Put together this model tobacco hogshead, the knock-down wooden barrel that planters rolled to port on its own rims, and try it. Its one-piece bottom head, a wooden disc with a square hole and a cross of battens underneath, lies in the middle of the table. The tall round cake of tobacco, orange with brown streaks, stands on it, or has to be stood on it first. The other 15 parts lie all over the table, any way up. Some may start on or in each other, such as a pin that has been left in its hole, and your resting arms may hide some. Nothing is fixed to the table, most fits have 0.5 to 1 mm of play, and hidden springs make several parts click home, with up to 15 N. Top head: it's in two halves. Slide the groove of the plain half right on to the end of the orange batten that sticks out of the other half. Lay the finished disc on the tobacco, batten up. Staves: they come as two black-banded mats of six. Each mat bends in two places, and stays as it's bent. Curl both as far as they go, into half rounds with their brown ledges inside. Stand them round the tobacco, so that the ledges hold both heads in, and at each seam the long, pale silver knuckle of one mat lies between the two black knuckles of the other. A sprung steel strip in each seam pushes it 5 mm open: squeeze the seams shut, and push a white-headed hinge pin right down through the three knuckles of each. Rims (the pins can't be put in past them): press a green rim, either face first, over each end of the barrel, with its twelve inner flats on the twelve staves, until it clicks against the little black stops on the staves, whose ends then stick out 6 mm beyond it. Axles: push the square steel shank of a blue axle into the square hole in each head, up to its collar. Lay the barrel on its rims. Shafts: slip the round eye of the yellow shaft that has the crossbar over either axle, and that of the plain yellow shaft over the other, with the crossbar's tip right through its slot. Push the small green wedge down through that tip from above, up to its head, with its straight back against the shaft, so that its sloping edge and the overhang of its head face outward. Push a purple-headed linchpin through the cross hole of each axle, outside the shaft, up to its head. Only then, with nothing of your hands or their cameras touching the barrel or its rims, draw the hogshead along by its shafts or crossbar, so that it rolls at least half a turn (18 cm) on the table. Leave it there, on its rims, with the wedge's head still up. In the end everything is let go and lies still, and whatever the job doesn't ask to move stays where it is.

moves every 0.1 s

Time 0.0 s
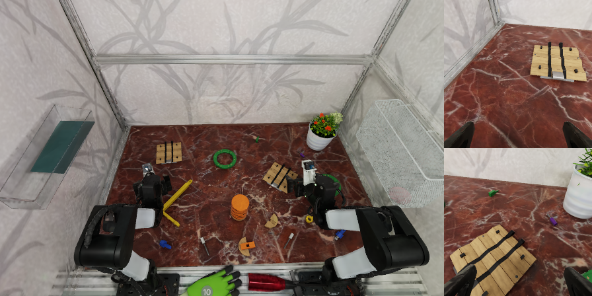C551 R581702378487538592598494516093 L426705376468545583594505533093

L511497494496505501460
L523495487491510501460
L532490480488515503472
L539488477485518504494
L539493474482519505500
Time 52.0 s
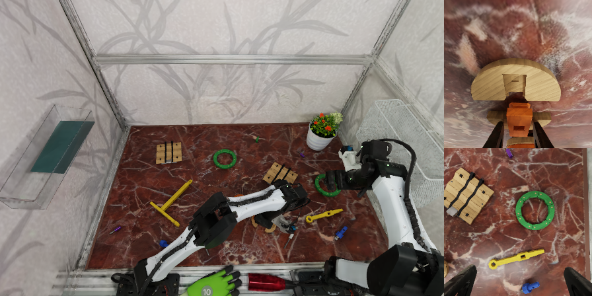C551 R607680354500590543600500501093 L538721337478597514451501413031

L506497501488501482500
L506496501491501486500
L506496501494501491500
L506496501498501495500
L505496501499501496500
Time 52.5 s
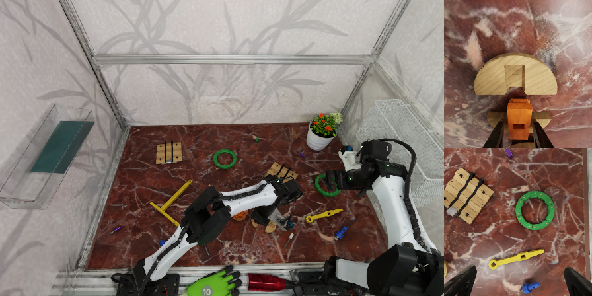C551 R607680354500590543600500501093 L538721337488599506451499413031

L505496501499501496500
L505496501499501496500
L504496501499500497500
L504496500
L504496500
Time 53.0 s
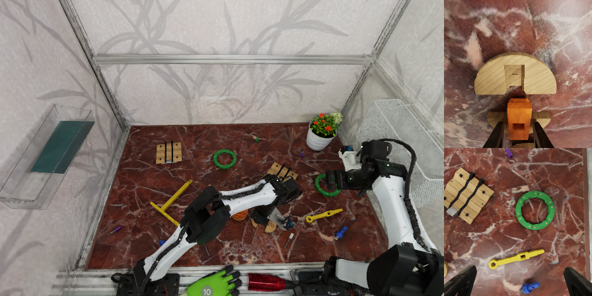C551 R607680354500590543600500501093 L538721337489599505450499413031

L504496500
L504496501
L504496501
L503496501
L503496501
L503497501
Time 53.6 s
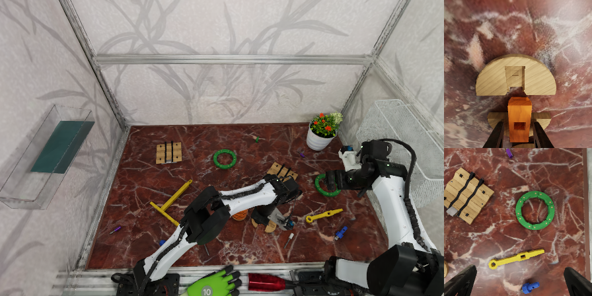C551 R607680354500590543600500501093 L539721337490599504450499413031

L502497501
L501497501
L499497501
L498497501
L498498500
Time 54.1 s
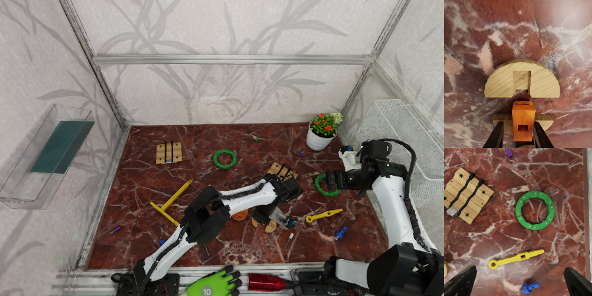C551 R607680354500590543600500501093 L540720337493600505450500413031

L497499500
L497499500
L497499501
L498499501
hold
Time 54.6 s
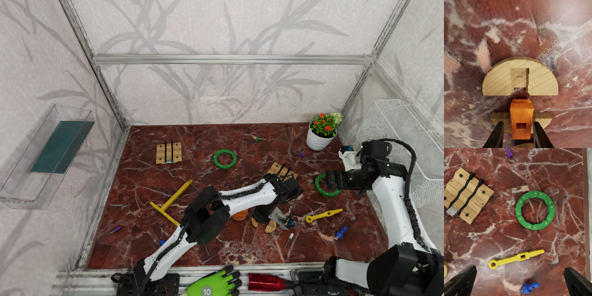C551 R607680354500590543600500501093 L540720337491600505450500413031

hold
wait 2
L498501499
L496501498
L496501498
L496502498
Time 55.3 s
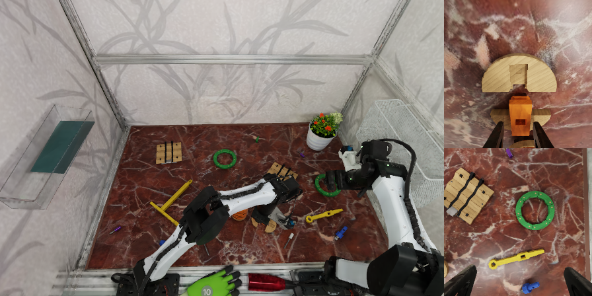C551 R607680354500590543600500501093 L539719337491599505450500413031

L497503498
L497504498
L498504498499499500495
L498504499500499500495
L499503499500499500494
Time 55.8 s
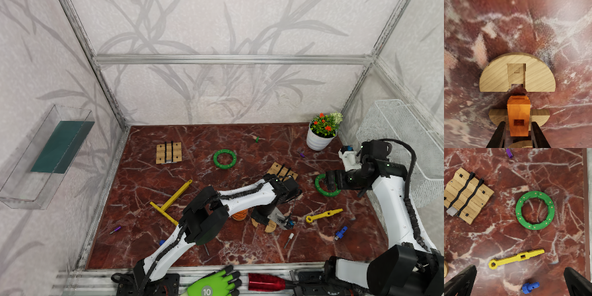C551 R607680354500590543600500501093 L539720337491599505450500413025

L499502499500499500494
L500500500500499500494
L500500500500500500494
L500500500500500500494
L500500500500500500495
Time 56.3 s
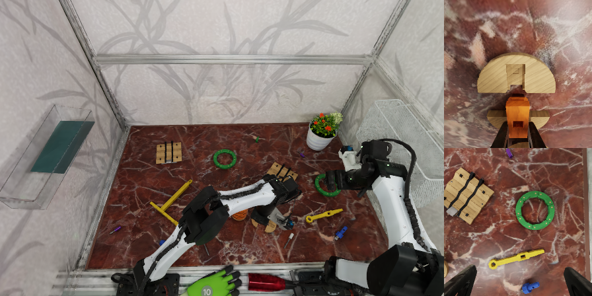C551 R607680354500590543600500501093 L538720337491599505451500413020

L500500500500500500495
L500500500500500500507
hold
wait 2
L502500498
L505500497
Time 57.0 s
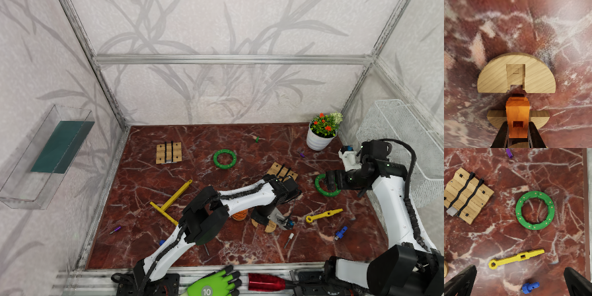C551 R607680354500590543600500501093 L538720337491599505451500413020

L505500497
L506500498
L508500497
L507500497
L505502497
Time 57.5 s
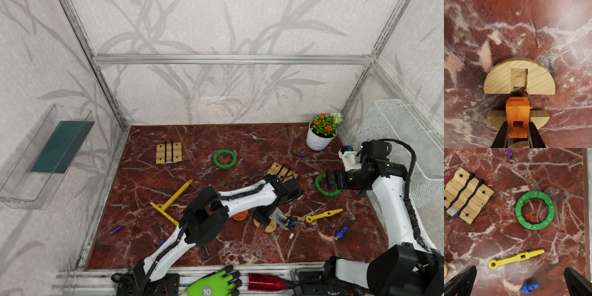C551 R607680354500590543600500501093 L540719337493600506452502413020

L502504498
L501504499
L501504499
L502504499
L501505499
L500507499
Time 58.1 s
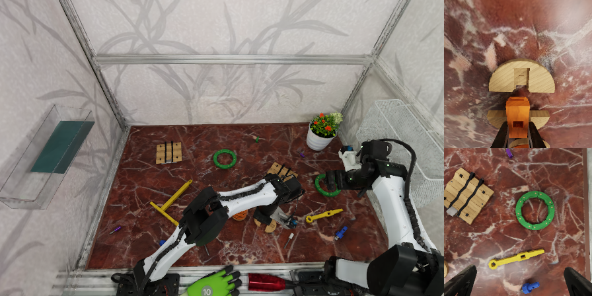C551 R607680354500590543600500501093 L541718337493600507452502413020

L499510498498501502500
L498509498
L499505499
hold
hold
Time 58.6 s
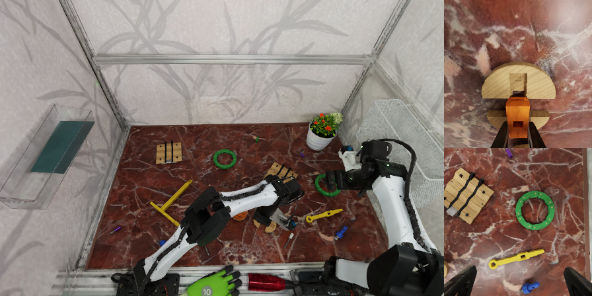C551 R607680354500590543600500501093 L540720336491599505451500413020

hold
L503500498
L505500496
L507500495
L509501494
L506501495
L503501497
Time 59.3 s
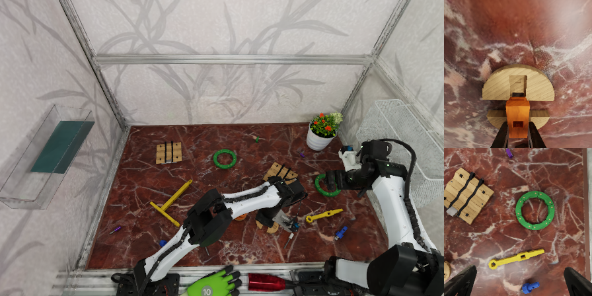C551 R607680354500590543600500501093 L543720335492600506450501414020

hold
hold
hold
hold
L501501499
L501502500
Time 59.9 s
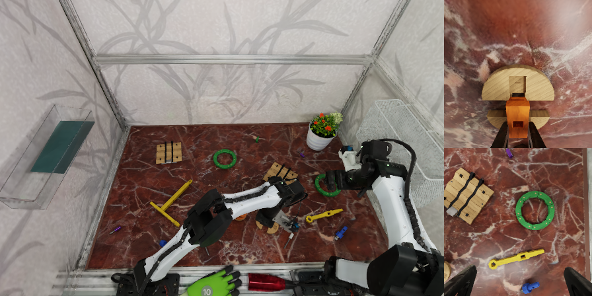C551 R607680354500590543600500501093 L543720335492600505451500413020

L503502499
L505501498
L507501496
L507501495
L505501496
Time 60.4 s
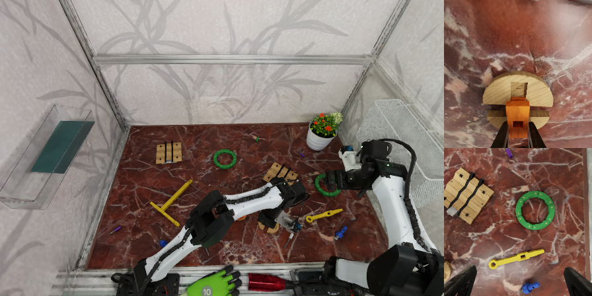C551 R607680354500590543600500501093 L545720334492600505451500413020

L502501497
hold
hold
hold
L500501499500500500514
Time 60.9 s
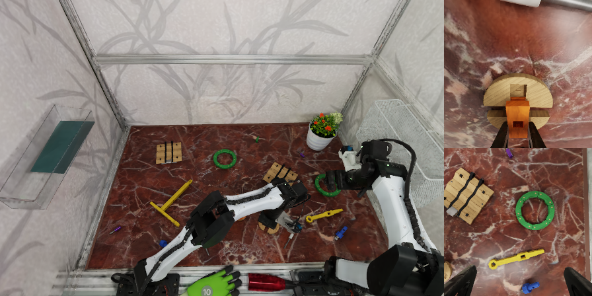C551 R607680354500590543600500501093 L545720334492600505451500413022

L500501499500500500514
L500501500500500500509
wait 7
L499487499500498500500
L499473499500496499500
L496459500501490497500
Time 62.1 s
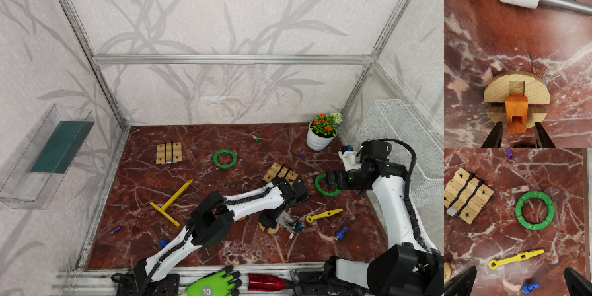C551 R607680354500590543600500501093 L545718334492600505453500412033

L493449501501484495500
L490451501501484495500
R490504497498502500500 L487441501502482492500
R481509494497504501500 L485434503503480490500
R478511492496505501500 L484438504503481490500
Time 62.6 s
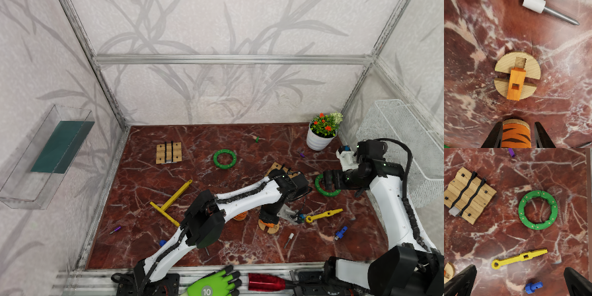C551 R604681354499591542600500501093 L543705334496600505470503405033

R473515487494508502500 L479444503502481492500
R470517484493511502500 L476452501501481494500
R469518483493512501500 L476457500501482495500
R468520480491513501500 L475454501502481494500
R470520479491515501500 L474451501502481493500
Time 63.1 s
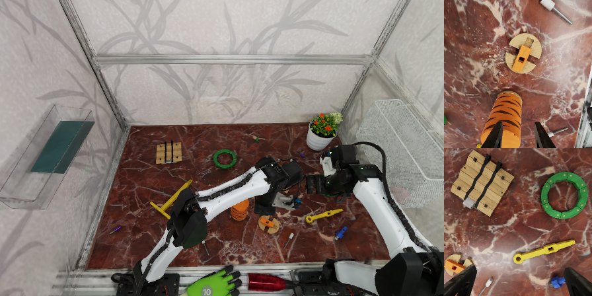C551 R590687350499594535600503495093 L536691335501600506491506401033

R472519480491515501500 L474452501502481492500
R471521479490516501500 L469456501503481492500
R471523479490516501500 L464460501503480493500
R472524479489515500500 L465464502503482493500
R472524479489516500500 L463470504504481492500
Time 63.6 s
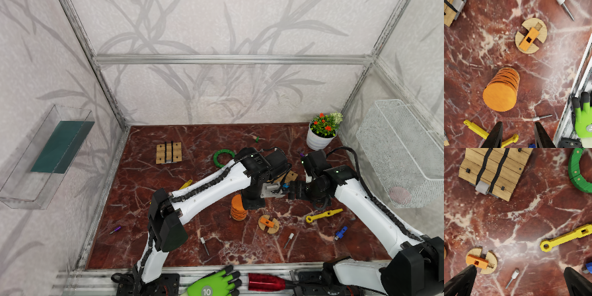C551 R575693345499597526598506483093 L524679335505600508514507401033

R471524479489516499500 L460476505504481492500
R473522480490515499500 L461481505504482492500
R473522479490515499500 L464482508506482490500
R472522479490515499500 L464485508506481490500
R472521480490514499500 L466487508506482490500
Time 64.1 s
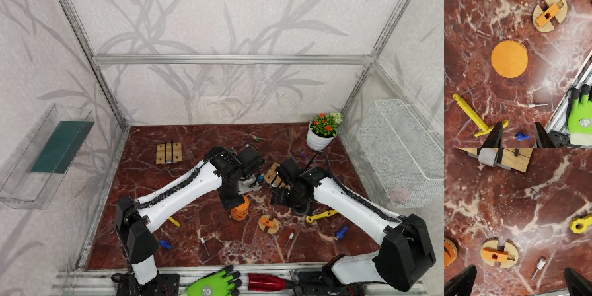C551 R561701339500599515595504470093 L507676335507599510536507407033

R471522481490514500500 L465487509507482490500
R469522482491515501500 L465488509507482490500
R469519485492514502500 L466489508507483490500
R474519488494512502500 L465488509508483490500
R481519492495510501500 L463489509508482490500
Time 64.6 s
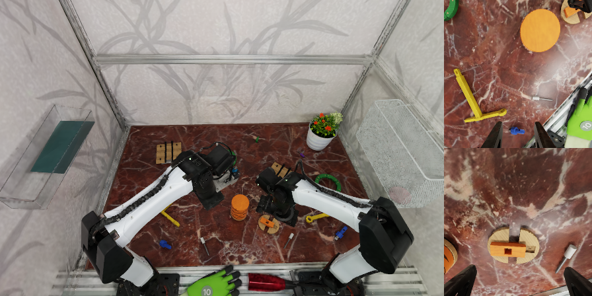C551 R550710333501600504590501457093 L491676336511598516557507418033

R486517494496508501500 L467490508507484491500
R492512495497505500500 L465491508507483491500
R497507494497503500500 L464492508508483491500
R501504494498502499500 L466493507507484492500
R502504493497501498500 L465494508508484492500
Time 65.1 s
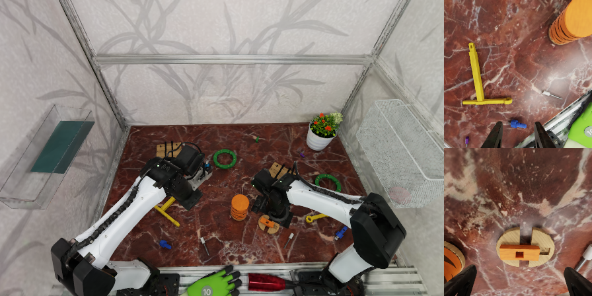C551 R547712333499600504588503452093 L475675338513597522575505434033

R503504492497500497500 L465496509509484492500
R504504492497500497500 L466499508508485493500
R504504493497500497500 L468499508509486493500
R504503494498500498500 L472500509509488493500
R504503495 L474501509509489494500
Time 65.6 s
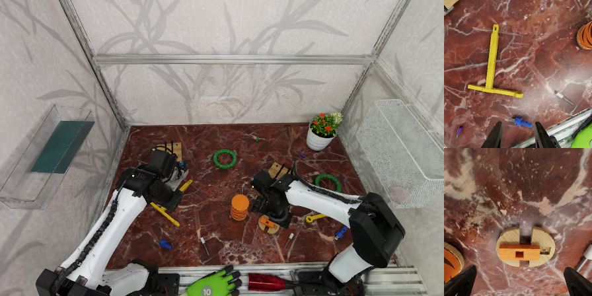C551 R547713333499600503588502452093 L460679338513595528588502453033

R503502495 L479499509509492495500
R502501497 L489495509508496497500
R502500498 L491495509508498497500
L492496508508498498500
L489497507508497498500
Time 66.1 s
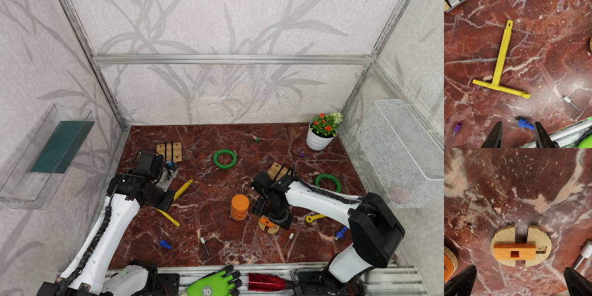C551 R547713332501600501588500452093 L454681339513594531592500461033

L491496507508498498500
L491495508508498498500
L492495508508498498500
L492495507508498499500
L493494507507499499500
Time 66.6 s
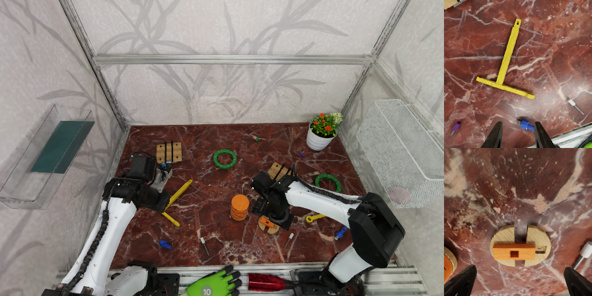C551 R547713331501600501588500452093 L450682339513593533594499466033

L496493507507500499500
L498493507507500499500
L499493506507501500500
L499493506506501500500
L499492506507501500500
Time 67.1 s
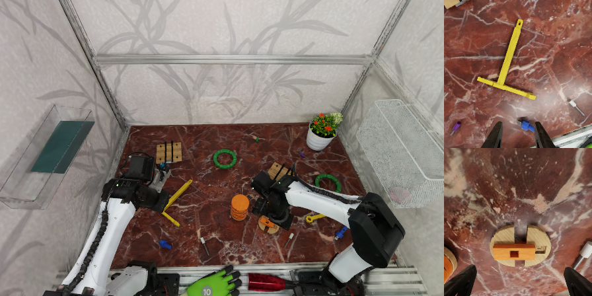C551 R547713331501600501588500452093 L449682339514593534594499467033

L499492506507501500500
L499493505506501500500
L500496504503501500500
L500499502
hold
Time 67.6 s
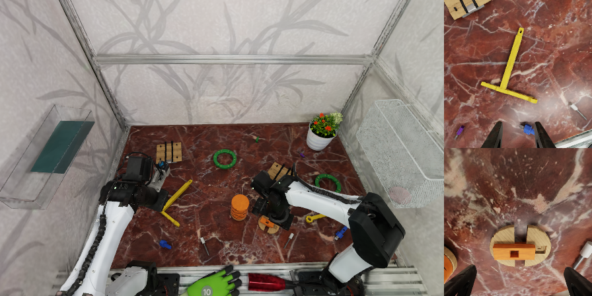C551 R547713331501600501588500452093 L449680341514591539594500466033

hold
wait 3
R497507493500501500500
R494514486500502500500
R493513487
R492513494501502502500
